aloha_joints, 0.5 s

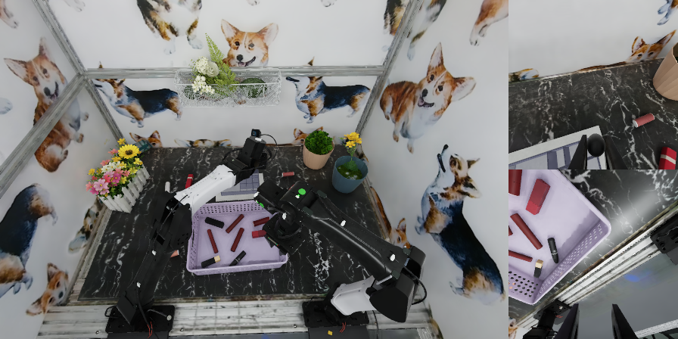R joints 46 79 83 -89 -9 92, 136 -120 214, -7 15 -99, -70 -71 -6, 30. L joints -40 137 126 -23 -21 -17, 535 -74 185, 82 -22 -52, -23 -97 5, 16. Camera -129 -44 889, 64 -2 -77, -3 -100 0
[-0.699, 2.387, 2.199, -0.408, -0.372, -0.294, 0.17, 0.796, 1.380, 1.442, -1.561, -0.161, 1.610, 0.32]

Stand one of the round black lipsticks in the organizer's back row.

[-0.692, 2.475, 2.314, -0.561, -0.376, -0.327, 0.01, 0.799, 1.379, 1.442, -1.565, -0.153, 1.612, 0.31]
